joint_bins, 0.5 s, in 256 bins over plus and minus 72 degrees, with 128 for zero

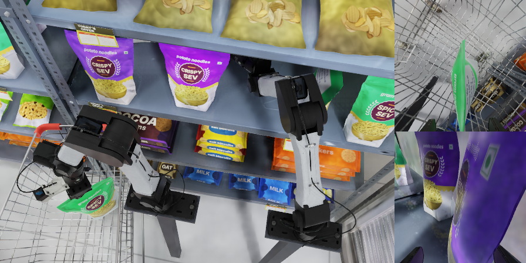R joints 26 134 83 47 -30 1, 525 144 149, 56 83 -6, 83 -56 -4, 68. L joints 85 101 38 -17 -9 -50, 1 488 -36, -13 20 -97, 71 71 5, 52. Camera -294 43 1095, 45 9 -89, 20 -98 0

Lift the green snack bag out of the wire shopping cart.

126 130 132 122 151 127 189 123 158 126 159 128 122 107
